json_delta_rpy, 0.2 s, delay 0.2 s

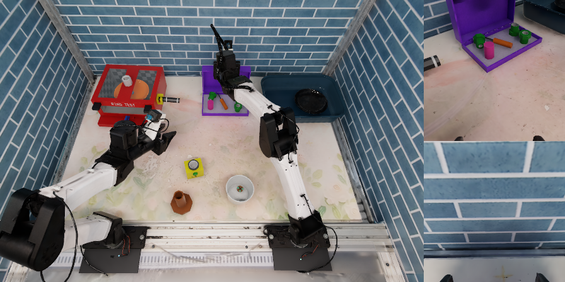R 666 -79 160, 92 -2 -38, -2 -100 1, 57. L 333 139 152, 73 -58 -37, -62 -78 0, 49. Camera -118 -8 833, 51 -1 -86, -1 -100 1

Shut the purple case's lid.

{"right": {"position": {"x": 0.3, "y": -1.5, "z": -1.1}, "rotation": {"roll": -0.1, "pitch": 0.3, "yaw": 0.0}, "grip": 0.58}}
